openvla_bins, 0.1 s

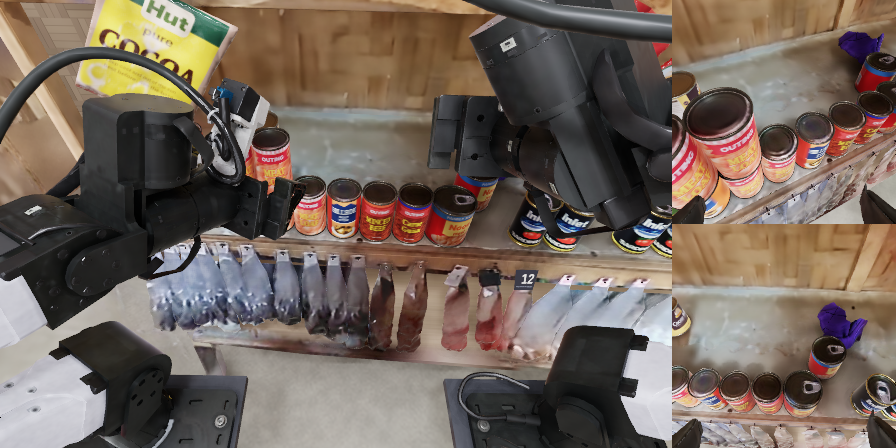R 153 -98 403, 1 -34 94, 100 2 0, 92. L -84 -55 480, 44 -30 85, 87 36 -33, 85. Camera 494, 0 -67 -74

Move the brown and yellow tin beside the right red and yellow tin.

126 129 133 128 129 127 255 122 126 124 131 128 126 239
